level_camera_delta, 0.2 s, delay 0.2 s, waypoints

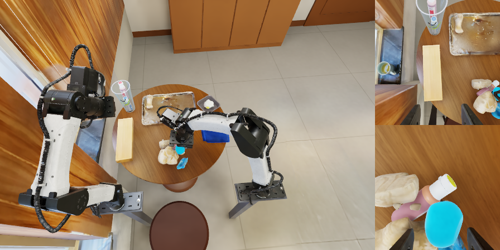R -58 841 412, -17 99 2, 99 17 -3, 57. L -306 570 431, -5 84 54, 100 0 9, 43. Camera 900, -2 85 53, 100 3 0

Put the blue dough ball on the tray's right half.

R501516499498500496499 L501500500500500499501
